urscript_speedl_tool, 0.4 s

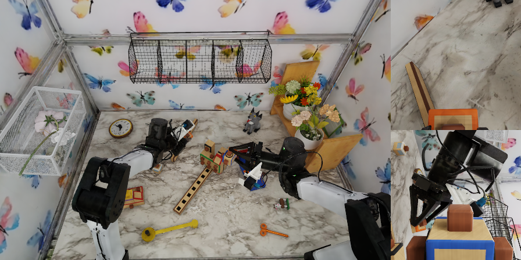R 124 638 445, -95 6 32, -4 -100 8, 31. L -37 736 593, 59 47 66, 61 28 -74, 31. Camera 867, 0 76 65, 100 0 0

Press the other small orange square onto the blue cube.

speedl(in_tool([0.000, 0.000, 0.000, 0.00, 0.00, 0.00]), a=5) # right
rq_move(214) # right
speedl(in_tool([0.090, 0.173, -0.118, -0.22, 0.57, 0.91]), a=5) # left
rq_move(214) # left
